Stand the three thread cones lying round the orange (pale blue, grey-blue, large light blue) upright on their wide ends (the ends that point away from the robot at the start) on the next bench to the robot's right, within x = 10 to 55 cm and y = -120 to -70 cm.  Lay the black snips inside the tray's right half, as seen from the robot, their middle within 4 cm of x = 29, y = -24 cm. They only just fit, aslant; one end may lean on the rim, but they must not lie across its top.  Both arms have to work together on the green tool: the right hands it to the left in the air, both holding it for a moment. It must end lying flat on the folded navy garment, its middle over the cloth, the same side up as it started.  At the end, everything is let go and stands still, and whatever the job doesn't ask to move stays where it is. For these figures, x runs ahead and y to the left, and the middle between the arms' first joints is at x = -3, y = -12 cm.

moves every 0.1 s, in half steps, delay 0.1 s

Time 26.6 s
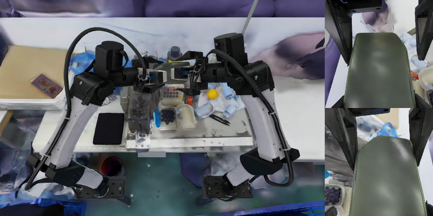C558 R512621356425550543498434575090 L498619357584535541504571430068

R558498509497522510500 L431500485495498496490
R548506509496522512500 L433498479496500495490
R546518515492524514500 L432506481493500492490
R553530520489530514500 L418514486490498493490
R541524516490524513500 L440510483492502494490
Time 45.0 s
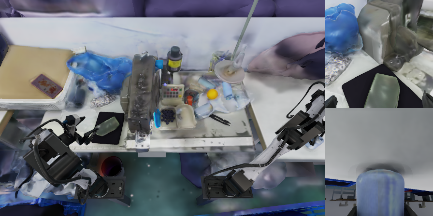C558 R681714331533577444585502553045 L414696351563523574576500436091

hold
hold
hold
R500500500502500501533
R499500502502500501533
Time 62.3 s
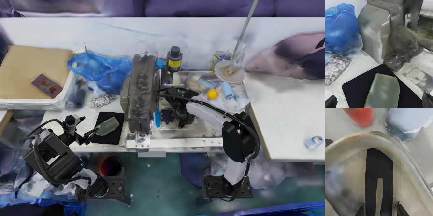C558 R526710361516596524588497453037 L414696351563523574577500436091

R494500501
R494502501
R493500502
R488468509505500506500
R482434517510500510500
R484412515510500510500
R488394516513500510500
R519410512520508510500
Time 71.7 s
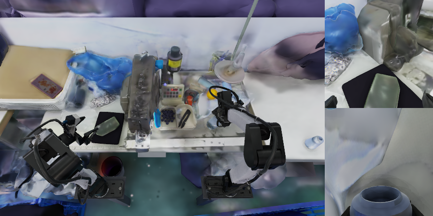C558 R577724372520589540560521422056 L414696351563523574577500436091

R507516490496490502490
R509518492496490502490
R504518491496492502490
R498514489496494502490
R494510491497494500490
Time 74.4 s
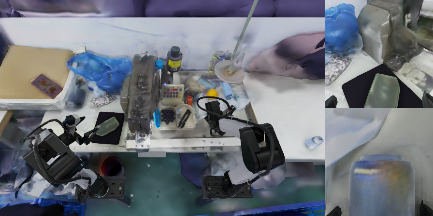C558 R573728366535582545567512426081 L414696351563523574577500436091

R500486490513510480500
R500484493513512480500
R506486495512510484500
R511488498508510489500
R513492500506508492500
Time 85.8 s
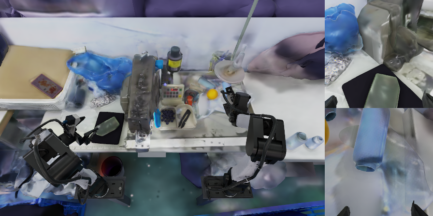C558 R596719391527561575587452508063 L414696351563523574577500436091

R480508513506500505500
R479504514508500506500
R480502517508500506500
R482500511506500505500
R484496508505498504500
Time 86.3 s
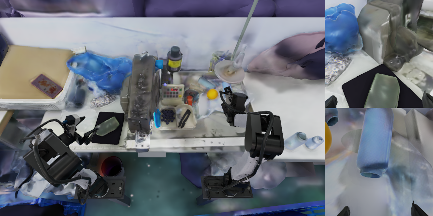C558 R595721394527559576588453506063 L414696351563523574577500436091

R487490508506498502500
R487490508506498502500
R487490508505498504500
R485492506505498504500
R488492506
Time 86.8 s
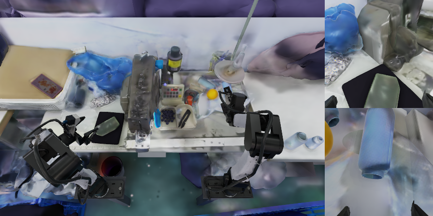C558 R594721394526559577588453505063 L414696351563523574577500436091

R492494504
R496496502
R497496500
R497496500
hold
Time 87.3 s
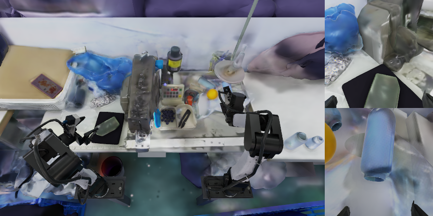C558 R593721395526558577589454505063 L414696351563523574577500436091

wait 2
R494504525507504508500
R491512546512510514500
R492516544509510514500
R503522540503508512500
R513516540503508510500
R513514542502508507500
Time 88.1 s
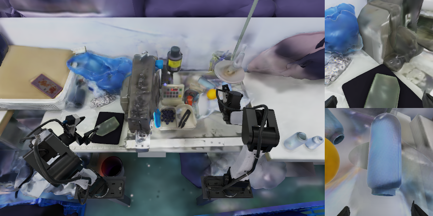C558 R591723401524556579592460500063 L414696351563523574577500436091

R513514535502506507500
R513512530501506506500
R514510525502506504500
R512510524
R513512522
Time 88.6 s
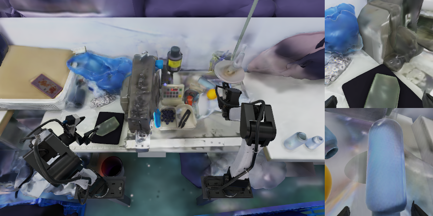C558 R592726406524556579593463498063 L414696351563523574577500436091

R513512522500504503500
R513508522
R512508517
R513506510
R512506507
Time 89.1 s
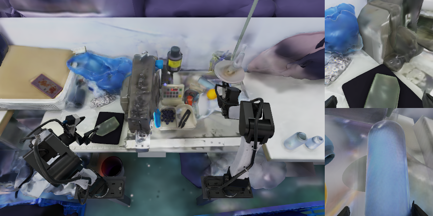C558 R592727409524556579593464497063 L414696351563523574577500436091

R512506507
R512506507
R512506507
R512504504
R509502502
R504500501
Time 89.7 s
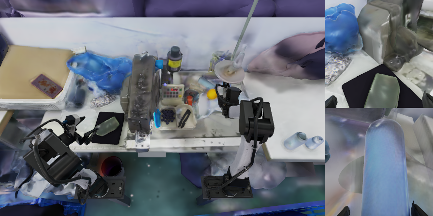C558 R593728410525556579593464496063 L414696351563523574577500436091

hold
hold
hold
R500500500499500502472
R500500500499500502471
R500502500500500500486
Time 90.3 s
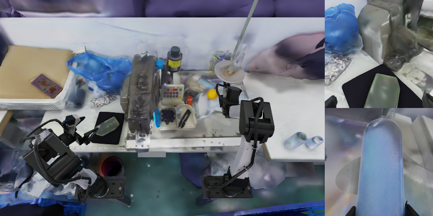C558 R594727410525556579593464495048 L414696351563523574577500436091

R498502499500500500488
R498502499500500500488
R498502499500500500488
R497490490
R494478481501498498490
R488468453499494494490
R481460426497490490490
R481458433500488490490
R487448438500486487490
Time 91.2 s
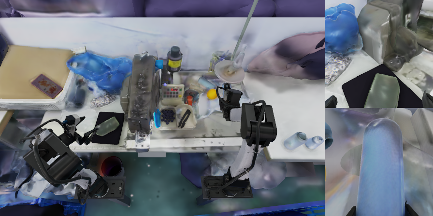C558 R593727402525558577593464497047 L414696351563523574577500436091

R494440435499484484490
R499432429499484482490
R505426431496480479490
R504428428488476479490
R503438442490476480490
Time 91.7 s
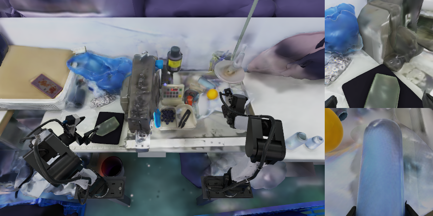C558 R593720388523564573590458508047 L414696351563523574577500436091

R504438448487474480490
R505442444478472479490
R513434442474470478490
R523412460481468476490
R533404470483468472490
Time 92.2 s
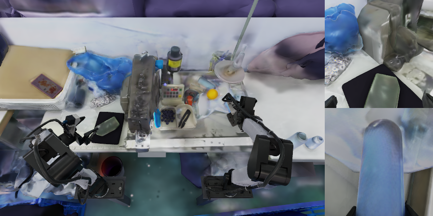C558 R595716370519580557584457532047 L414696351563523574577500436091

R536412469480468473490
R546418472475470474490
R555420477473472472490
R568422486475474474490
R577434488470476473490
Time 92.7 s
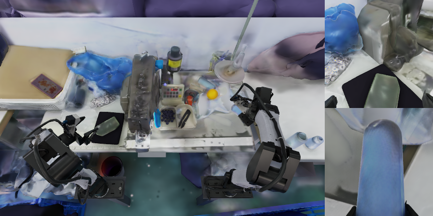C558 R603703361520590540574459554047 L414696351563523574577500436091

R563454490477480478490
R566456495478482476490
R572454491474482478490
R573456493474484478490
R580460493472484477490
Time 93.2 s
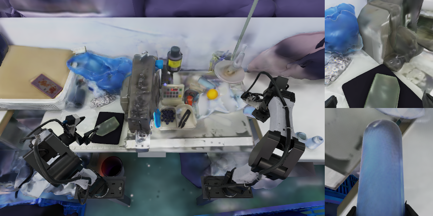C558 R617695359526594523565466567047 L414696351563523574577500436091

R583462493470484477490
R582464494471486478490
R586468492470486477490
R589470492468486476490
R582474491470486477490
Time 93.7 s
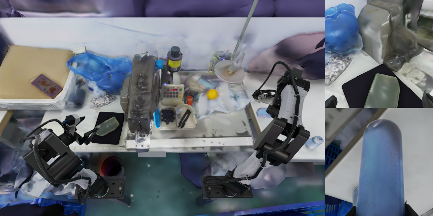C558 R632690358533594506559475577047 L414696351563523574577500436091

R584482488464486478490
R584484488460486477490
R570486490467488480490
R562494487463488479490
R555494487463488479490
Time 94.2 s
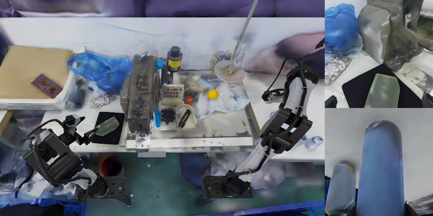C558 R647691358541590489552486584047 L414696351563523574577500436091

R548494489464490481490
R536502489472492484490
R524502488478492486490
R516502489481494488490
R513504490484494491490
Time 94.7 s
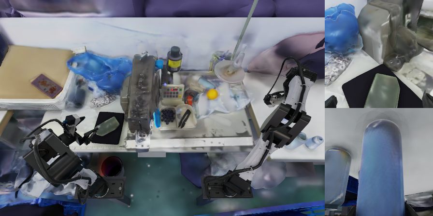C558 R654693358547585477549497587047 L414696351563523574577500436091

R509512492483494492490
R506514492485494494490
R504518488482494494490
R503518490484494495490
R503512490484494495490
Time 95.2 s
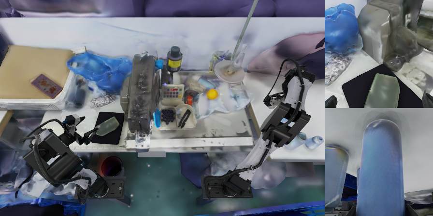C558 R656696357550583474548498588047 L414696351563523574577500436091

R500504490486494495490
R500500490488496496490
R500500490490496497490
R500500490490496497490
R499500492490496497490
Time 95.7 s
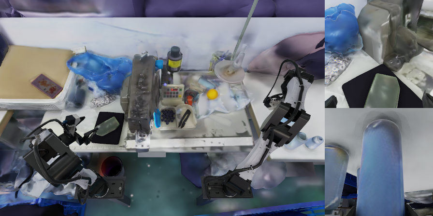C558 R656697357551582472548500588047 L414696351563523574577500436091

R499500494494496498490
hold
hold
hold
hold
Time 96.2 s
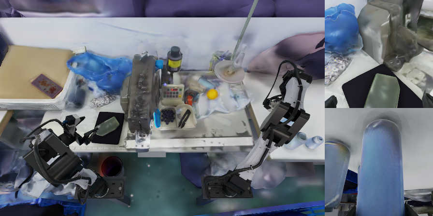C558 R656697356552580470546503589047 L414696351563523574577500436091

hold
hold
hold
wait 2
R497498500502500501534
R497498500502500501534
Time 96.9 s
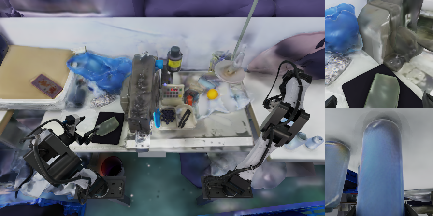C558 R656697356552580470546503589053 L414696351563523574577500436091

R499496502502500501520
R500494503
R500492503
R502492504
R490484520505498496500
R477478538506496495500
R463470539506498495500
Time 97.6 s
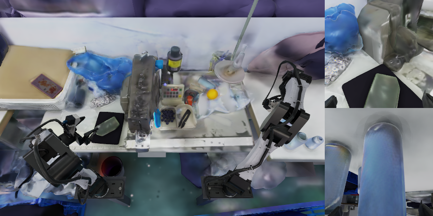C558 R655697357552580471545503589079 L414696351563523574577500436091

R455470533506500495500
R462478521506504495500
R478486513506506495500
R482486507506506495500
R480486503505506496500
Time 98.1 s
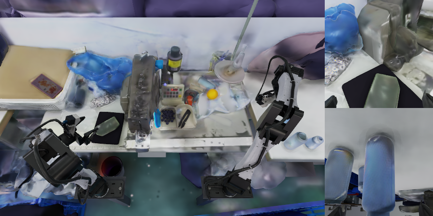C558 R647694361553580472543503590079 L414696351563523574577500436091

R479486502502506497500
R479486502502504497500
R480486503504504495500
R482486501504504495500
R480486500502504497500
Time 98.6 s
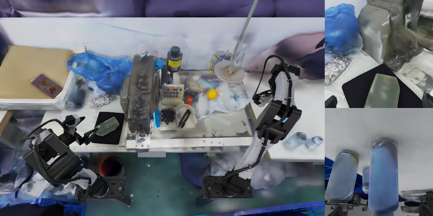C558 R644693361552580471544504590079 L414696351563523574577500436091

R484486498502504497500
R490488500504504495500
R494488501505504496500
R496488499504504495500
R497488500
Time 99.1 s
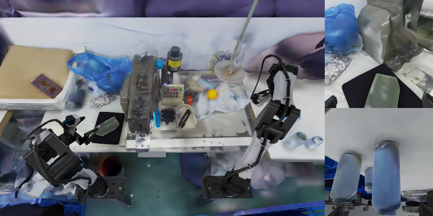C558 R642693361552580470545504589079 L414696351563523574577500436091

R497488500
R499490502
R500490500
R503494500
R503496500
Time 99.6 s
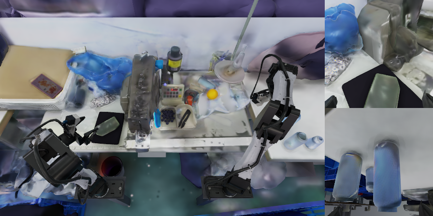C558 R641692361552580470547502588079 L414696351563523574577500436091

hold
hold
hold
hold
hold
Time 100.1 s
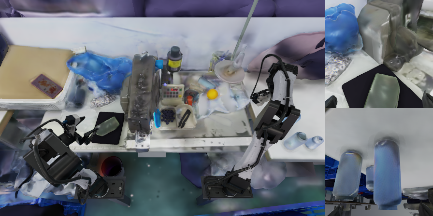C558 R641692361553580470547502588079 L414696351563523574577500436091

hold
hold
hold
hold
hold
